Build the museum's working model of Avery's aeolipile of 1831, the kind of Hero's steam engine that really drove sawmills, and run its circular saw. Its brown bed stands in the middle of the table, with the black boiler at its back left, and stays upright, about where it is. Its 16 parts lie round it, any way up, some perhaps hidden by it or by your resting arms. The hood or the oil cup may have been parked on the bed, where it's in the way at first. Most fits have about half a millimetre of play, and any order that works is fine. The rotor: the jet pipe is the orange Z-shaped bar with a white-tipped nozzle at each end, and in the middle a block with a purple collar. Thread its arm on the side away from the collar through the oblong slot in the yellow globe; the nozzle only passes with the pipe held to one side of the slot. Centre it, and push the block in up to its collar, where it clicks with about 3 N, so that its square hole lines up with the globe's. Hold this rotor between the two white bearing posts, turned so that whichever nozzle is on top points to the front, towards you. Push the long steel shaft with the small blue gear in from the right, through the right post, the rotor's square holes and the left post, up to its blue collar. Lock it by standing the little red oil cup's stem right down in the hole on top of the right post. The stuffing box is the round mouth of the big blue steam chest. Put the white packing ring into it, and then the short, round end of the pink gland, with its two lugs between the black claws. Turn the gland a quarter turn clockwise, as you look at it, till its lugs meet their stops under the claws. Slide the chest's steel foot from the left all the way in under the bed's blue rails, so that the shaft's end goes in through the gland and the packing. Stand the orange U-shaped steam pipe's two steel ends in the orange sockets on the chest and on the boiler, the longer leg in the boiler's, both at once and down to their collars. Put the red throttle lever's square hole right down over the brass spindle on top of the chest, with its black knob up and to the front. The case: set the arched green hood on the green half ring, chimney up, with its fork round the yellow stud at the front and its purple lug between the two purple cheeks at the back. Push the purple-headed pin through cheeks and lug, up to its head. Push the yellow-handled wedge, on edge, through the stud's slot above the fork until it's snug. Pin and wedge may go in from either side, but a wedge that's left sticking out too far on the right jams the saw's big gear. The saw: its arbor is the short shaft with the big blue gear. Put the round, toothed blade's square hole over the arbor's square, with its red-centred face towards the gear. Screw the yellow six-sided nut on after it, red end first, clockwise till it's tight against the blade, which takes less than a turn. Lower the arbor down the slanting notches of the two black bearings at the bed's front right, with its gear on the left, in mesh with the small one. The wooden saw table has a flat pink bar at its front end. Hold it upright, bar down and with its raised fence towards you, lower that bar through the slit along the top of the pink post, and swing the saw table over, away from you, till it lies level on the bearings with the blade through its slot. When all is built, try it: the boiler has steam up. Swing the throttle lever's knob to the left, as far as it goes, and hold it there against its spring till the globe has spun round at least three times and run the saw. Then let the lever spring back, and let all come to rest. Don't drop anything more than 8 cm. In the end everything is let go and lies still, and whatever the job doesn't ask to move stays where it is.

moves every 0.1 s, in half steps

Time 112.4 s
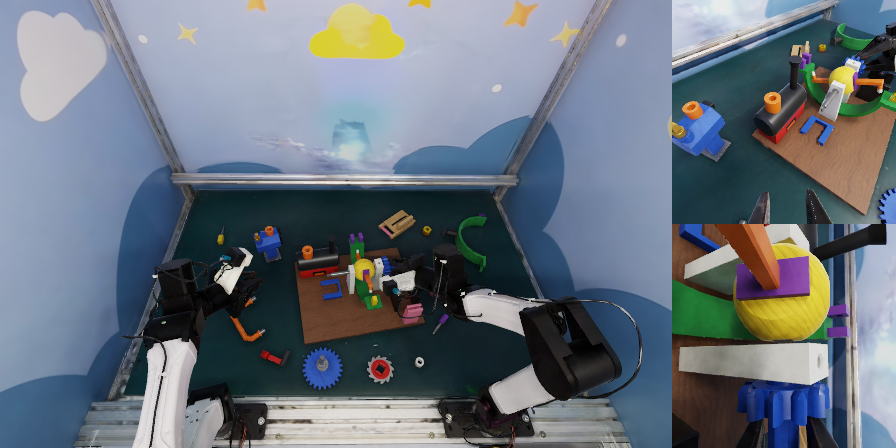C550 R538693375436547561490416554027 L454667349561543567574499433023

R477498491500490503500
R476498490500490503500
R476498490500490503500
R477498491500490503500
R500500500500500500500
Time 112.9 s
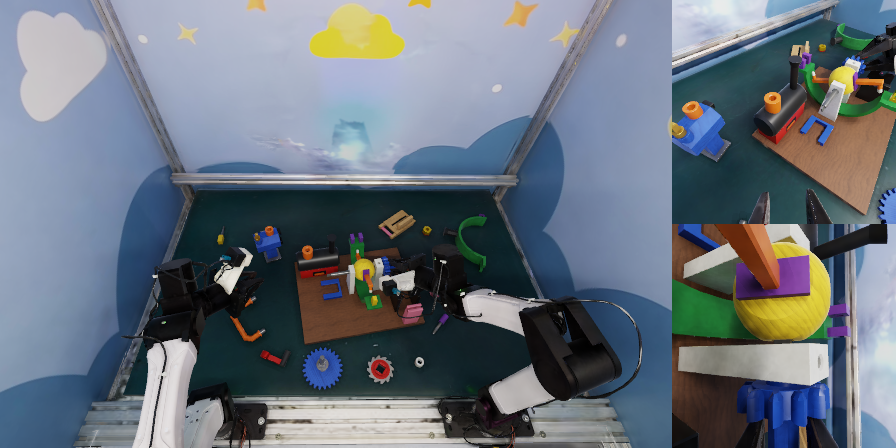C550 R538693376436547561490416554027 L454667349561543567574499433023

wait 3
R504500501
R510500504
R513502504
R518502507501500499506
R523502509501500499506
R524504510
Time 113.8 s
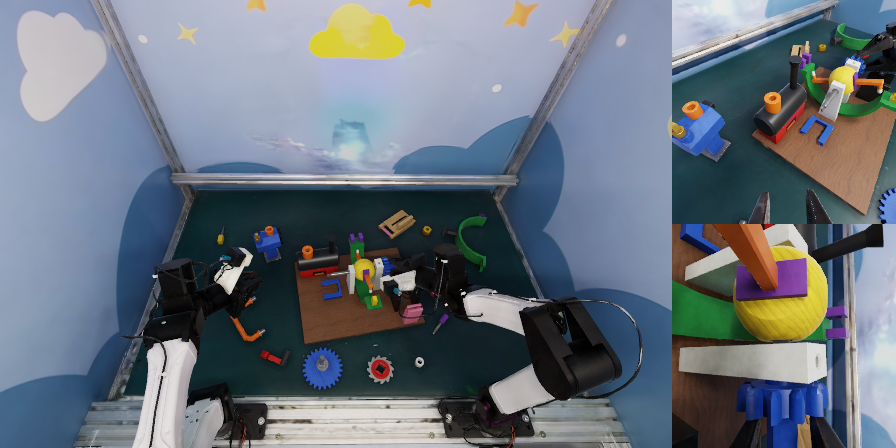C550 R538692375434546560490416554032 L454667349561543567574499433023

R523504511
R520506511501504496500
R520506511501504496500
R520506511500506494500
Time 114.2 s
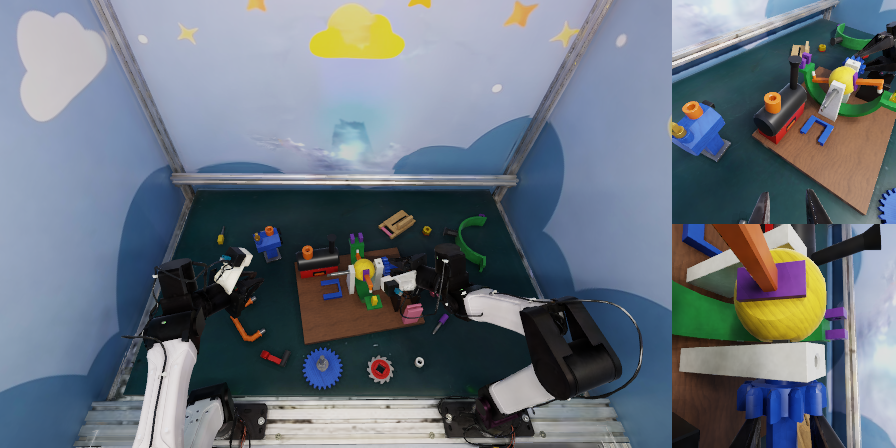C550 R538692375434546559490416553032 L454667349561543567574499433023

R521506513500506494500
R518506510500504494500
R517506509500504494500
R510506507
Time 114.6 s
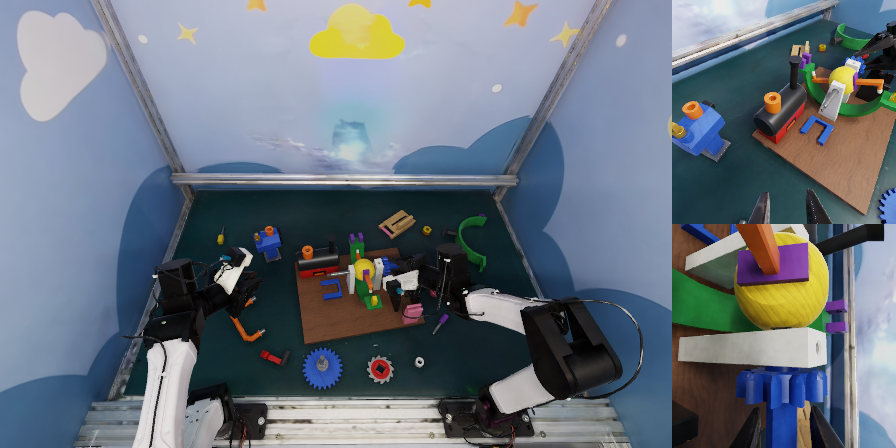C550 R540693376435546560489416553032 L454667349561543567574499433023

R504504504
R501502504
R501500504
R501500504
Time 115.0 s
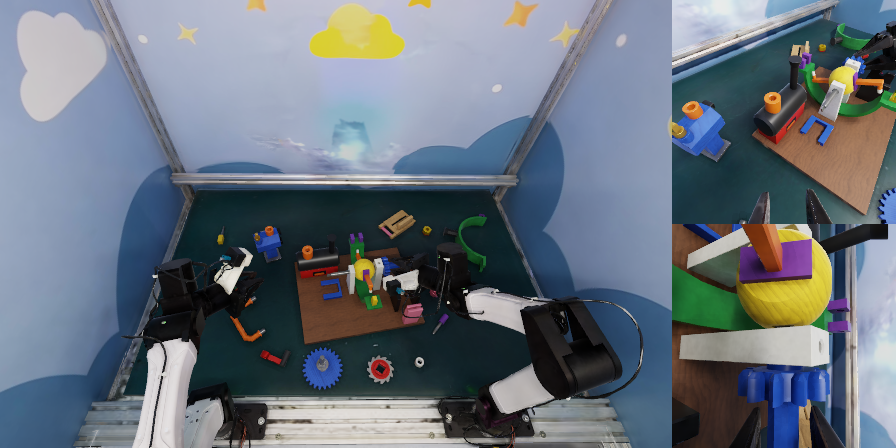C550 R540693376435547560488416553032 L454667349561543567574499433023

hold
hold
hold
hold
